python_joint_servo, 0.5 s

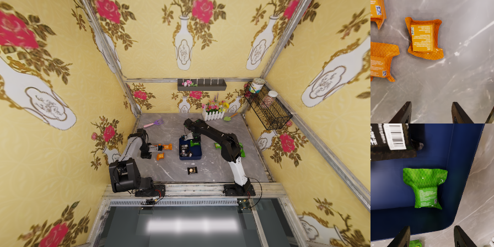R joints 42 127 113 -71 12 -53, 359 -29 91, 21 -10 -97, 98 9 20, 49. L joints 10 81 57 -67 5 93, 222 332 94, 1 -8 -100, -99 -13 0, 49. Camera -130 55 882, 64 1 -77, 0 -100 -1
right.servo_j([0.733, 2.216, 1.971, -1.237, 0.213, -0.928])
right.gripper.move(0.049)
left.servo_j([0.173, 1.406, 0.996, -1.167, 0.079, 1.616])
left.gripper.move(0.049)

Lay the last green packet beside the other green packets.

right.servo_j([0.736, 2.212, 1.899, -1.175, 0.211, -0.925])
